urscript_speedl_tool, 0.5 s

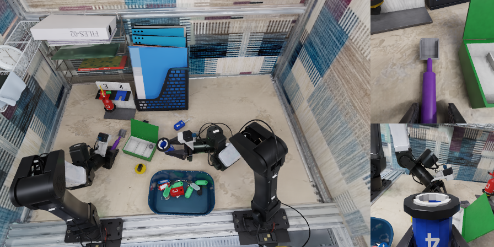R -67 752 398, -100 0 -6, -6 -12 99, 40. L -324 875 453, 32 54 77, 93 -2 -38, 36. Camera 889, 0 83 56, 100 0 0

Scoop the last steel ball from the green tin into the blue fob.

speedl(in_tool([0.000, 0.000, 0.000, 0.00, 0.00, 0.00]), a=5) # right
rq_move(255) # right
speedl(in_tool([0.000, 0.000, -0.002, 0.01, 0.00, 0.01]), a=5) # left
rq_move(155) # left
